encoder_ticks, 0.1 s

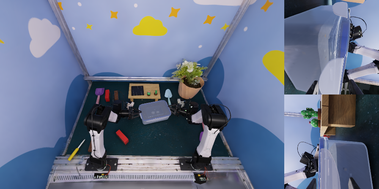R joints -5 119 41 56 -69 63, 397 -184 71, 43 89 -14, 2 -17 -99, 39. L joints -13 117 44 45 71 -63, 337 63 77, 7 -98 -16, 4 -16 99, 38. Camera -121 65 880, 63 -2 -78, -1 -100 2
1987,3402,2516,2682,1262,2770,39,1903,3375,2551,2559,2856,1330,38

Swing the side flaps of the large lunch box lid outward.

1988,3399,2514,2704,1262,2782,32,1902,3379,2550,2562,2847,1328,32
